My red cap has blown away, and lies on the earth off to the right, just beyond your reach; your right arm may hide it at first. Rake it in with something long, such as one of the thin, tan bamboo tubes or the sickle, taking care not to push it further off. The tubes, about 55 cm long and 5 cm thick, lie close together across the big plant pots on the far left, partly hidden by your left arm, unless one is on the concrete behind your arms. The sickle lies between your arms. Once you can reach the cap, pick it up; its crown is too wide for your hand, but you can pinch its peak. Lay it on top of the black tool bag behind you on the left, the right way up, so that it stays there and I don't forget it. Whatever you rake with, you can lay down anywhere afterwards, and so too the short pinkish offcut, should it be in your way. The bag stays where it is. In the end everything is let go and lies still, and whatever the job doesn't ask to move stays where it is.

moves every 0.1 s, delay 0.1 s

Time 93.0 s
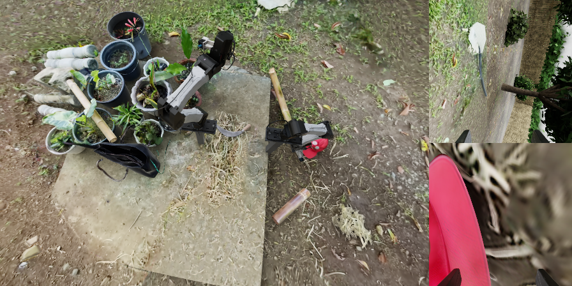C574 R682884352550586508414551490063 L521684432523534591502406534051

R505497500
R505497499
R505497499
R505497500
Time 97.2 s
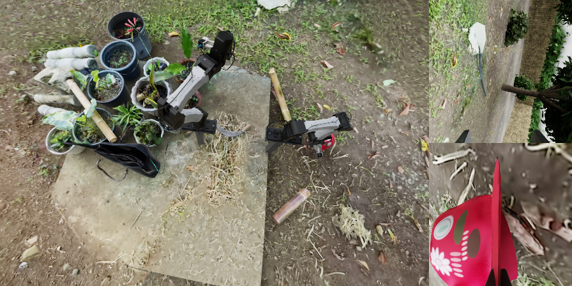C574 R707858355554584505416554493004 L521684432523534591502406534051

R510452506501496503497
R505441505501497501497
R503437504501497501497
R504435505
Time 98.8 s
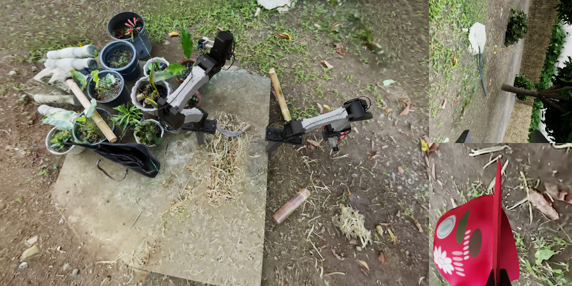C574 R710822357550586507414550491004 L521684432523534591502406534051

hold
hold
R503499500
R503499500
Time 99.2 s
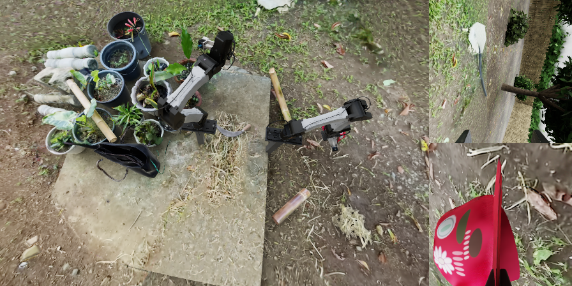C574 R710823357549587507414550491004 L521684432523534591502406534051

R502499500
hold
hold
hold
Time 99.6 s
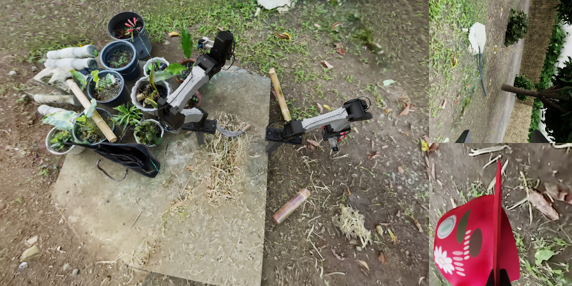C574 R710823357550586507414550491004 L521684432523534591502406534051

R501499502500499500498
R503496511500497499498
R506490524500494498498
R509483540501491496498
R509474558501487495498
R510463573502484493498
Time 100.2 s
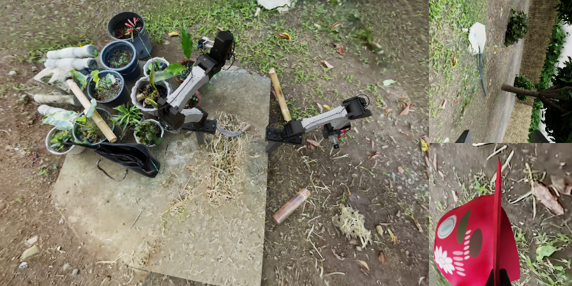C574 R711822364551585511416552485004 L521684432523534591502406534051

R509451585504482491498
R507440597505481489498
R497433608507479489498
R481429617508477489498
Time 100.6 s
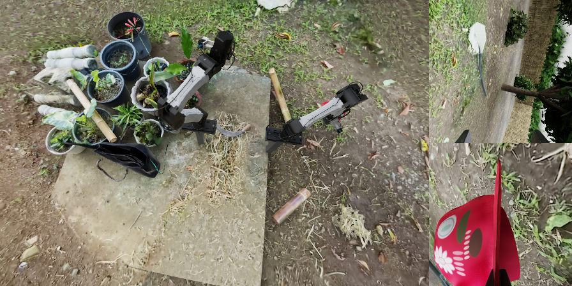C574 R711814388552582523423557470003 L521684432523534591502406534051

R463426621509476490498
R472444580506485494498
R461440580507485494498
R445433585508482494498
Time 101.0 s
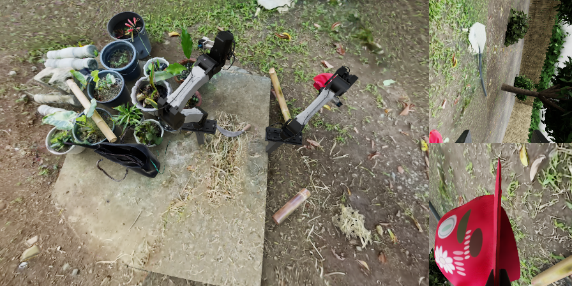C574 R699794429549573547443568454003 L521684432523534591502406534051

R418418601511477493498
R434428582511481494498
R422420578513480495498
R411418567513480497498
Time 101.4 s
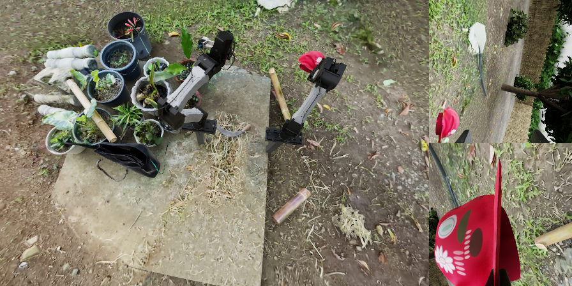C574 R675777458539566564460575447003 L521684432523534591502406534051

R433436545509487498498
R405423550513481498498
R388414544514479499498
R418429529512485500498
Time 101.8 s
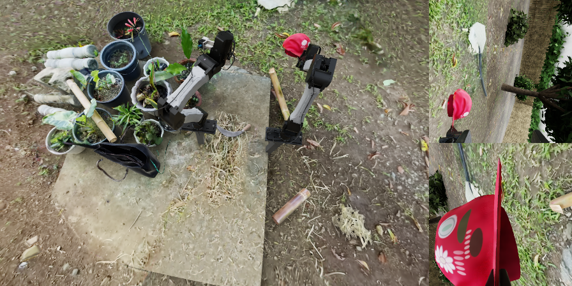C574 R651763473527561575472579445003 L521684432523534591502406534051

R401417525514482501498
R389412515515480502498
R420430507511486502498
R404421499513483503498
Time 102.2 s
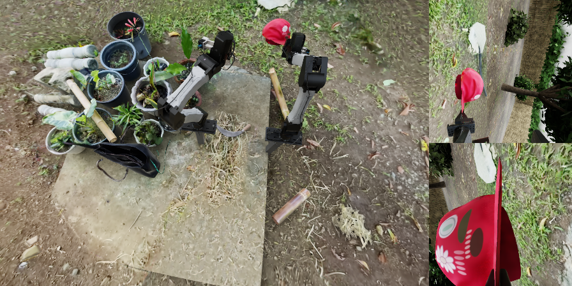C574 R613744483506553585486585448003 L521684432523534591502406534051

R398417488513482504498
R389411476514480505498
R418424480512485505498
R426424474512486506498
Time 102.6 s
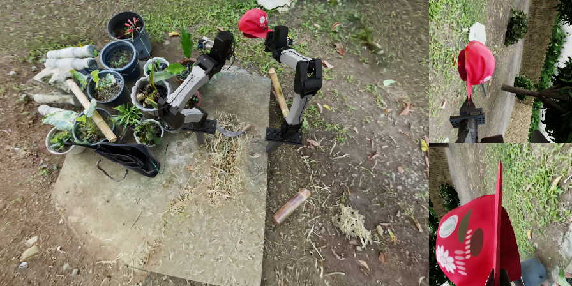C574 R578726480485545588496589454003 L521684432523534591502406534051

R436430469511487507498
R432431461510486507498
R429429455510485508498
R442431459510487508498
